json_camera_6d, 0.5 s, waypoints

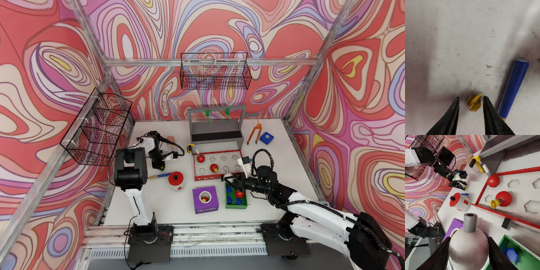R 127 206 788, -82 -8 57, 57 4 82, 50. L -242 185 981, 8 63 77, 27 73 -63, 35. Camera 891, -1 -64 -77
{"right": {"position": [0.127, 0.206, 0.788], "rotation": [0.086, -0.996, -0.012, 0.567, 0.039, 0.823], "gripper": 0.050}, "left": {"position": [-0.242, 0.185, 0.981], "rotation": [0.960, -0.257, 0.107, 0.265, 0.730, -0.630], "gripper": 0.035}}

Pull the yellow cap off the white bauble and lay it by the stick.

{"right": {"position": [0.127, 0.206, 0.788], "rotation": [0.086, -0.996, -0.013, 0.566, 0.039, 0.824], "gripper": 0.048}, "left": {"position": [-0.242, 0.176, 0.972], "rotation": [0.960, -0.258, 0.104, 0.266, 0.735, -0.624], "gripper": 0.036}}
